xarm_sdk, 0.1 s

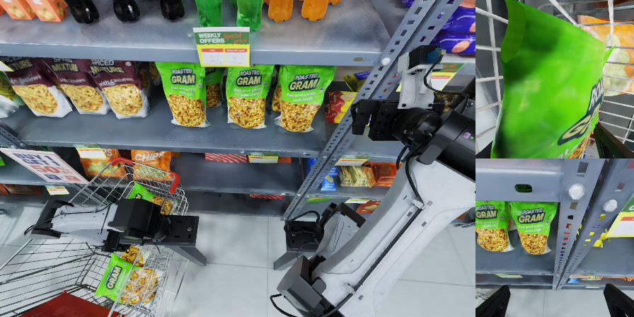R 190 -269 318, 85 0 -52, 2 -100 3, 95. L 155 455 -340, 89 -8 -44, 44 -5 90, 83. Camera -139 3 651, 51 2 -86, 5 -100 0
right.set_servo_cartesian([190.4, -268.9, 318.4, 177.2, -58.5, 3.7])
right.set_gripper_position(850)
left.set_servo_cartesian([154.6, 454.7, -340.0, 116.3, -0.7, 84.8])
left.set_gripper_position(748)

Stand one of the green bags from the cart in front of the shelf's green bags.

right.set_servo_cartesian([190.3, -268.8, 318.3, 177.2, -58.5, 3.6])
left.set_servo_cartesian([153.3, 455.8, -323.2, 111.8, 0.3, 84.8])
left.set_gripper_position(685)
